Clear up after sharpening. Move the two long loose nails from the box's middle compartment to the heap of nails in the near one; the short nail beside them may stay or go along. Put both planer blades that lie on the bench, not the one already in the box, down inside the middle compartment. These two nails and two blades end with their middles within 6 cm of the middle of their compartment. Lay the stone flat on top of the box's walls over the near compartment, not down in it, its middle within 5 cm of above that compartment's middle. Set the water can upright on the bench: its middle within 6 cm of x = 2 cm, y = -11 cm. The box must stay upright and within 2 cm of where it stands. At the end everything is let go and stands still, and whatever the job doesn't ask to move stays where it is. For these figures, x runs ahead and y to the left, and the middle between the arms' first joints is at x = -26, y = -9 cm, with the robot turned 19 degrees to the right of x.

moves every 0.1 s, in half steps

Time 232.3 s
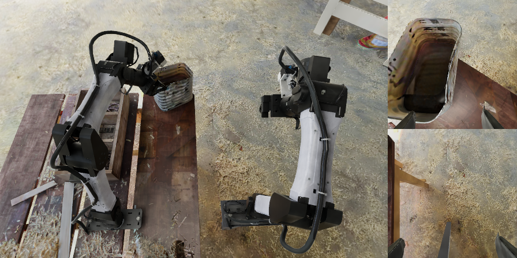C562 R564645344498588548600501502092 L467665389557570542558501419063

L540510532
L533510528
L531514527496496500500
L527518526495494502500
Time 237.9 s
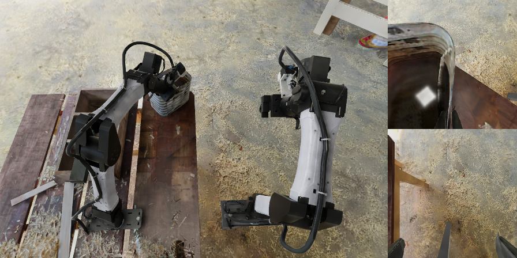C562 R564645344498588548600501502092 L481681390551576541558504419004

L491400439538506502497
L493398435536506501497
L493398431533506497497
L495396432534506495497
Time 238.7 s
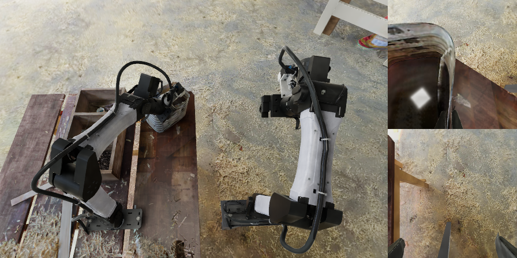C562 R564645344498588548600501502092 L479681366548577542558508419004

L497384444534504491497
L497378449536504492497
L496372446539504491497
L496370451541504490497
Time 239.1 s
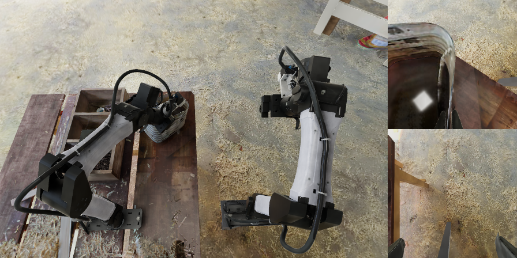C562 R564645344498588548600501502092 L478681354547579539558505419004

L496370444540504487497
L496370444543504486497
L497370458545504487497
L496372455546502486497
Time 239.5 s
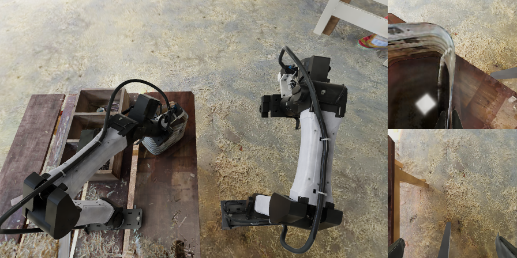C562 R564645344498588548600501502092 L478680341547581536557503418004

L495380454547502484497
L493382467547502484497
L495404475541500483497
L497428485534500482497
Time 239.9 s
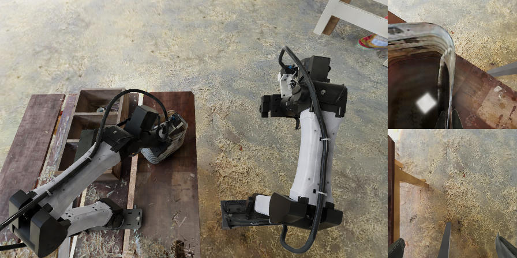C562 R564645344498588548600501502092 L477680331548580536557502418004

L496448491526500484497
L496454498522500484497
L499466497515502488497
L498470499514504490497
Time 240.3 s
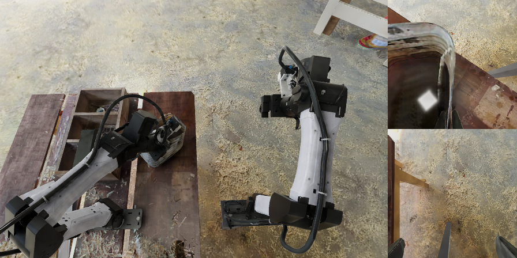C562 R564645344498588548600501502092 L476681329549579537559501420004

L498480499512504490497
L498488499508504493497
L499494497507504495497
L499498497505506496497
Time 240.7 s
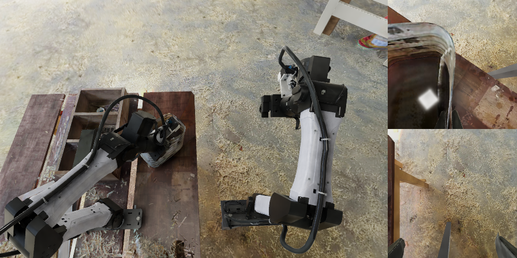C562 R564645344498588548600501502092 L476681329549579537560500420004

L497504496505506496497
L498510495502506496497
L497516494501506498497
L497518494
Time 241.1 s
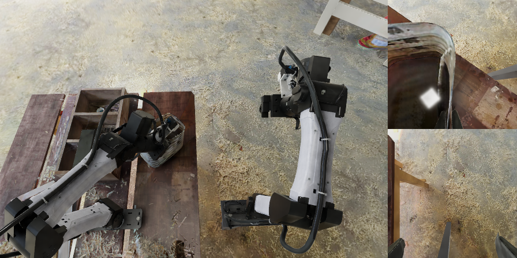C562 R564645344498588548600501502092 L476681330551578537561499421004

L497518494
L497518494
L496518491501506503497
L496518491501506503497
L495518493501506503497
L495518493501506503497
L497516494501506503497
L497516492501506503497
L497518492501506503497
L495518493501506503497
L495518493501506503497
L496518491501506503497
L496518491501506503497
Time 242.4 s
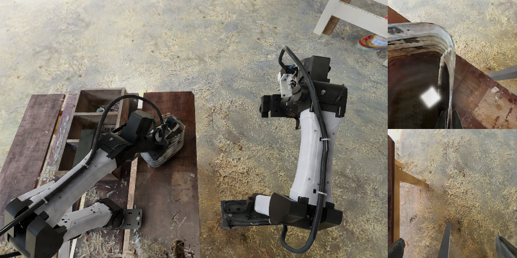C562 R564645344498588548600501502092 L476681330551578537561498421004

L497518492501506503533
L495518493501506503533
L496518491499506502520
L497518489499506502500
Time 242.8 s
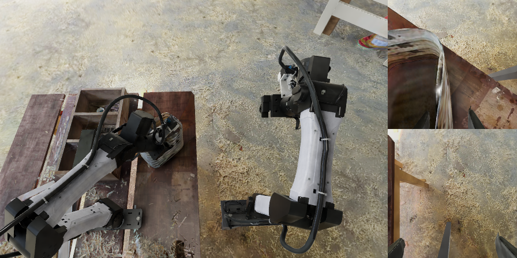C562 R564645344498588548600501502092 L476681330551577538560499420036

L497518489
L497518489
L495478488504504497500
L493438487509504496500
L489400483510504494500
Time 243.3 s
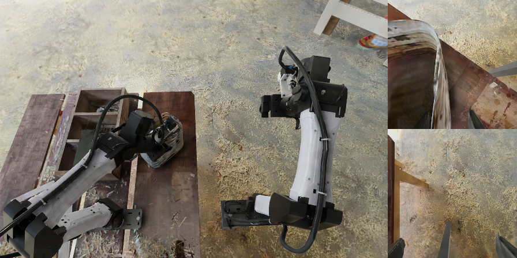C562 R564645344498588548600501502092 L474679328550579536560498420036

L489368487516504490500
L483368489514496491512
L476378490510488494512
L473400500506480497518
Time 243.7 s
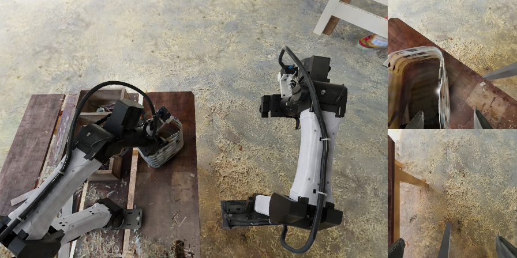C562 R564645344498588548600501502092 L472659326551577539561500421051

L471418508505476498513
L477460509503480499506
L486494509499486502500
L488514505495492504500
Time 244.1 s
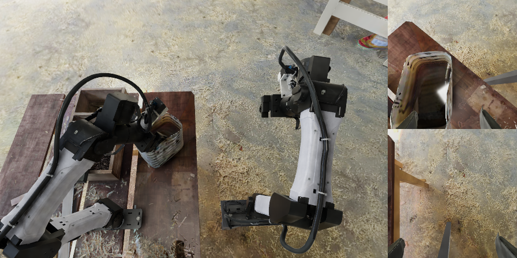C562 R564645344498588548600501502092 L470652327548576544567500426060

L491518504495494504500
L492516503495496504500
L491512500
L491510500
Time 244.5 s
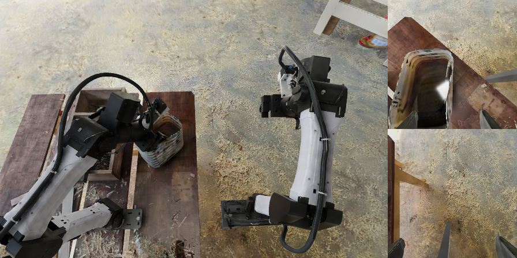C562 R564645344498588548600501502092 L470653327546578543568499427060

L492508498
L492506498
L492508498
L490508497
L489506499
L489508499
L492506498
L492506498
L492506498
L492506498
L492506498
L492506498
L492506498
L495506497
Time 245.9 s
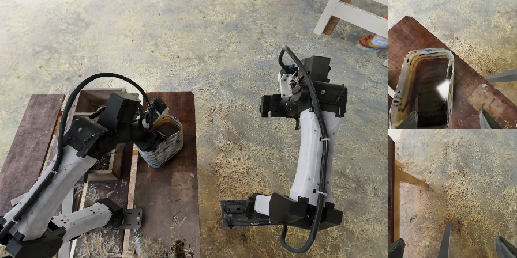C562 R564645344498588548600501502092 L470653327546578543568500427060

L495506497
L495506497
L495506497
L495506497
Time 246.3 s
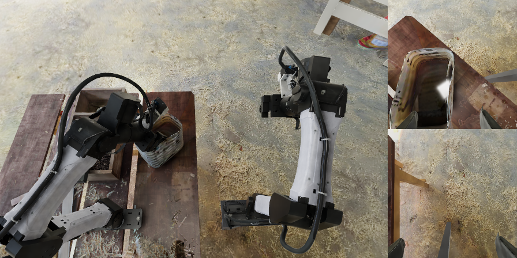C562 R564645344498588548600501502092 L470654327546578543569500427060

L495506497
L495504497
L495504497
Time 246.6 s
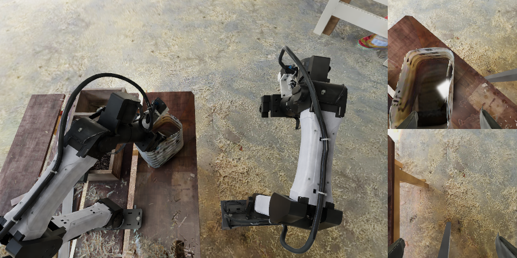C562 R564645344498588548600501502092 L470654327546578543569500427060

done
